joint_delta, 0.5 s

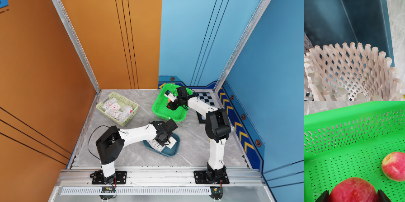R joints 18 118 93 -28 -16 -27, 492 -95 99, 45 44 -78, 75 -66 7, 59. L joints -60 103 75 -41 -5 -105, 217 -42 74, 25 -26 -93, 67 -66 35, 60. Camera -135 50 879, 65 0 -76, 0 -100 0

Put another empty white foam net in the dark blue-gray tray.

R500561518513515554459 L504533475545498505459
